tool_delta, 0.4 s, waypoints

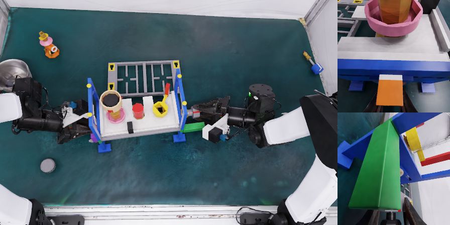R 120 675 338, -92 29 27, -11 -84 53, 35. L -193 688 289, 79 59 14, 17 1 -99, 21. Camera 724, 4 90 44, 100 -5 0

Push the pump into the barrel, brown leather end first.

R504500507500500500465 L500500500500500500479
